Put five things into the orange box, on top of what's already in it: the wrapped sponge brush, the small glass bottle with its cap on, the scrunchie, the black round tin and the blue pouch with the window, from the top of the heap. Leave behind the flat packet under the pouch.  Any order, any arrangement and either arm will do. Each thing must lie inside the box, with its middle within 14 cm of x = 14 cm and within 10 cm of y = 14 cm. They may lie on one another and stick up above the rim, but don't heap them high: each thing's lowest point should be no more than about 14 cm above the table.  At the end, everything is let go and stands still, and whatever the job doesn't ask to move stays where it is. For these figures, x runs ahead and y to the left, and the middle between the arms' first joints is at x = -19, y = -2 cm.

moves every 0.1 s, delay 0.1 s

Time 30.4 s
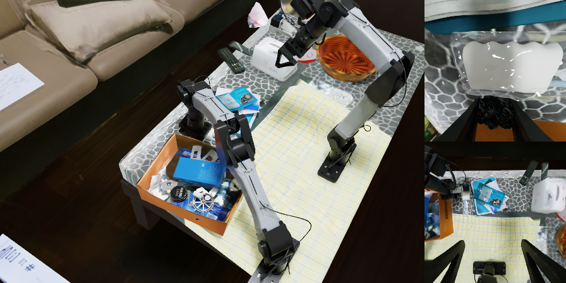C550 R560692498460588525556502583092 L485764471490600502588510454048

L498502498500500499495
L498502499500500499495
L498484499502500500507
L498467499504500501500
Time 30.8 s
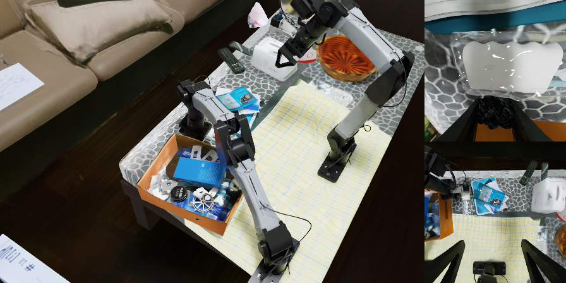C550 R560692498460588525556502583092 L485764471491600502588510454047

L499440498508500503500
L498415500513500505500
L501390496519492507500
L503375492523484508500
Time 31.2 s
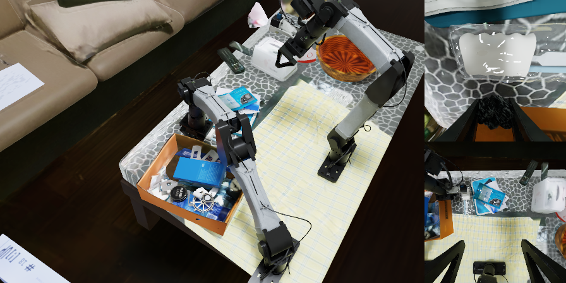C550 R560692498460588525556502583092 L487756468491600501589509455047

L511381477523468504500
L518399465522456499500
L525425455518447493500
L529443448516442489500
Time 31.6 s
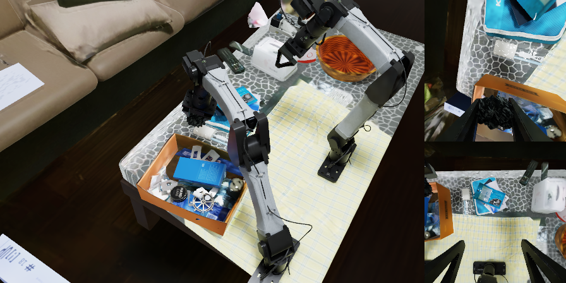C550 R560692498460588525556502583092 L490723462483597518597520484047

L531459443514439488500
L533468440514438487500
L537482436510438487500
L539494434507438487500
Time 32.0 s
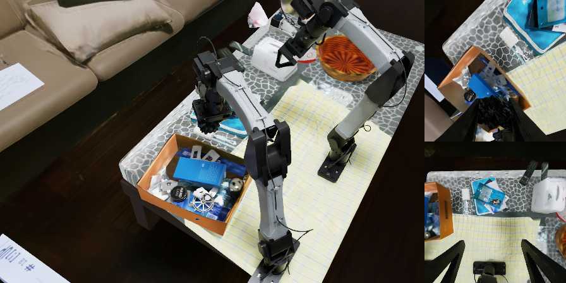C550 R560692498460588525556502583092 L499713443484597516591508542047

L539516435500443488500
L539533436494447489500
L531545449491464492500
L522549463491478495500
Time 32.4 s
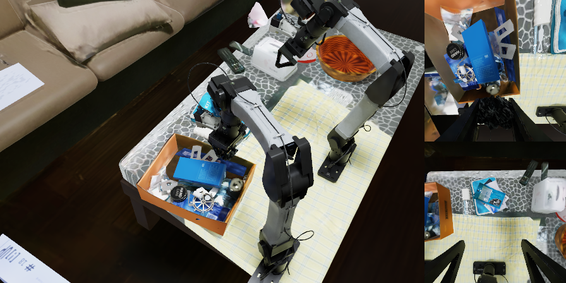C550 R560692498460588525556502583092 L512721421491600502557504582047

L512543479493489497500
L507537487493495497500
L503526495496497499500
L502523497
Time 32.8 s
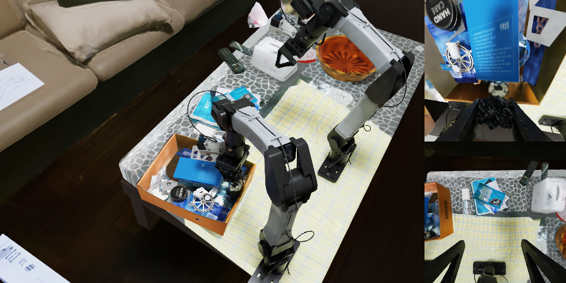C550 R560692498460588525556502583092 L516736414496599491546510588047

L502519498
L502516498
L501510498
L501505498
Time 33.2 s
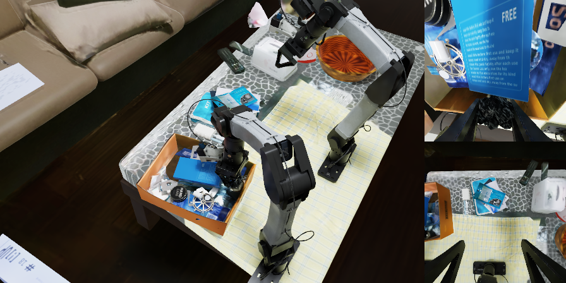C550 R560692498460588525556502583092 L516742413497599489545511589047

L501502498500500500532
L501502499500500500532
L501501499500500500517
hold
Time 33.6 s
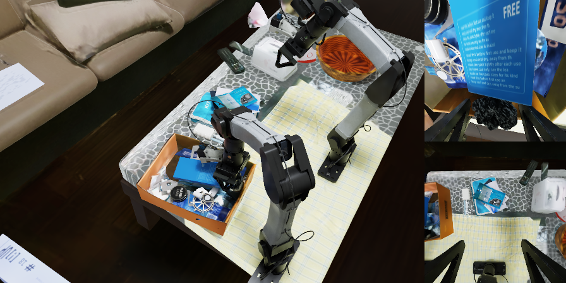C550 R560692498460588525556502583092 L516743413497599489545511589078

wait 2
L501489500
L502476501
L501465506
L499458514504500502500
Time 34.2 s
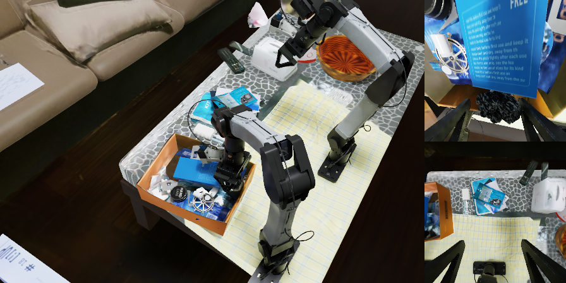C550 R560692498460588525556502583092 L517740412499599486545513588079

L494465533506501504500
L489473549507502505500
L483484567510502507500
L481490574512502509500
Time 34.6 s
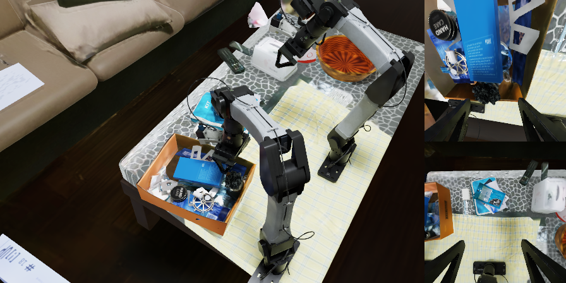C550 R560692498460588525556502583092 L515730423495600492547510588079

L479495579515501511495
L478498582517499512495
L478502580517498511494
L478505579516497510494
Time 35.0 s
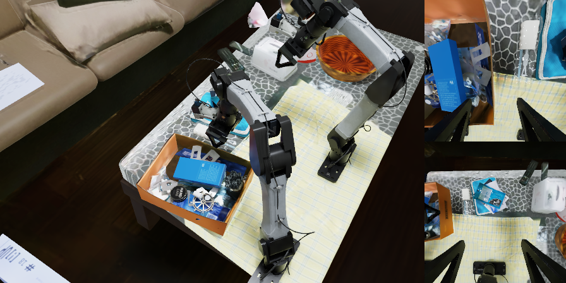C550 R560692498460588525556502583092 L508732450485599508548500588074

L480510571513497508494
L482514564510498506494
L487519547506498504494
L491521534504499503494
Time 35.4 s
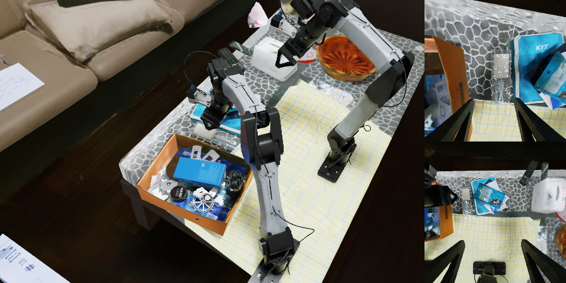C550 R560692498460588525556502583092 L502739473478595520547492588065

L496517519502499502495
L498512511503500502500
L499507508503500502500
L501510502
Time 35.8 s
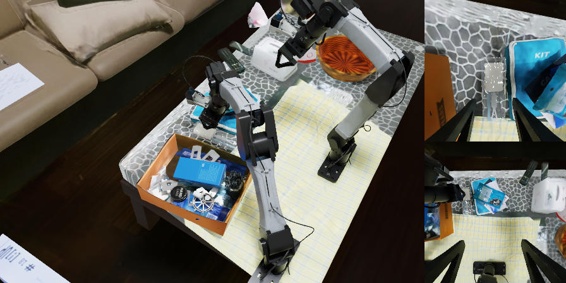C550 R560692498460588525556502583092 L500747479477595522547491588060

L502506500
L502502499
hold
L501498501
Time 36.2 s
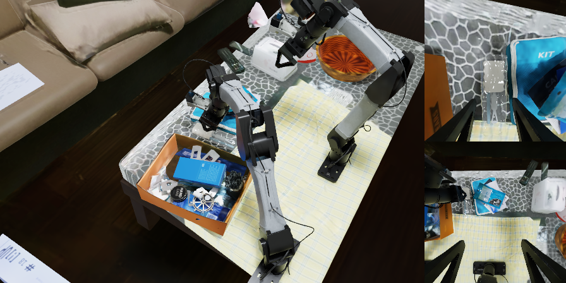C550 R560692498460588525556502583092 L500749479477595522547491588060

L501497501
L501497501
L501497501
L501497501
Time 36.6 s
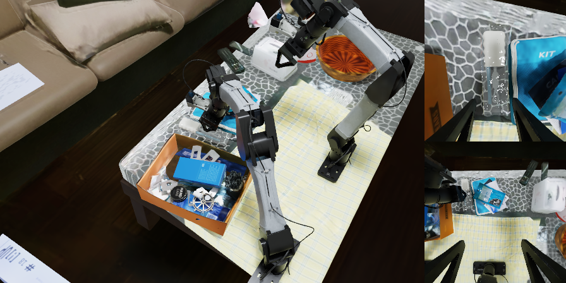C550 R560692498460588525556502583092 L500749479477595522547491588060

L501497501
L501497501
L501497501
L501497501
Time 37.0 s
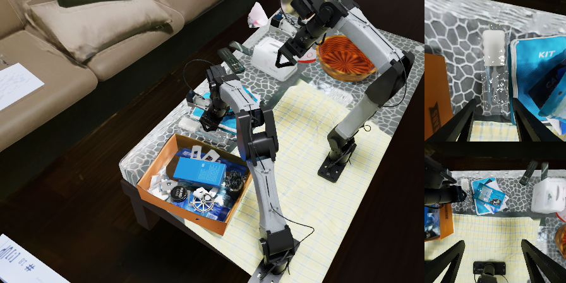C550 R560692498460588525556502583092 L500749479476595522547491588060

L501497501
L501497501
L500497501
L500497500
L500497500
L500497500
L500497500
L500497500
L500497500
L500497500
L500496501
L500496500
L500496500
L489498506502499501500
L478499511
L468500517503499501500
L462503517503499501500
L459505513
L460505513502500500500
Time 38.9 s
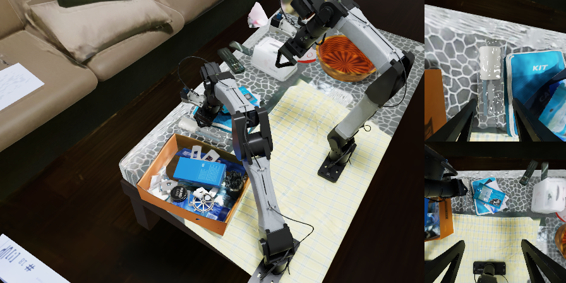C550 R560692498460588525556502583092 L493750485474593525545489589060

L470507512
L479511509
L489516504499502498500
L494519502498502497500
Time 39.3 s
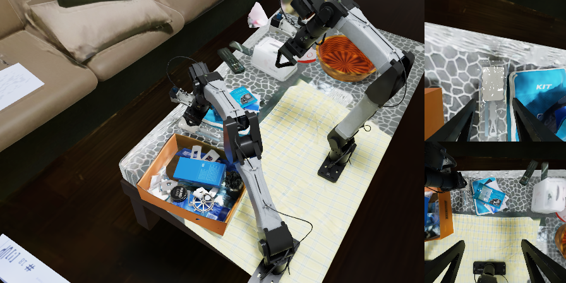C550 R560692498460588525556502583092 L484752489472593526544488589060

L496521499497502497500
L496521499497502497500
L495520499498502497500
L495520500499502497500
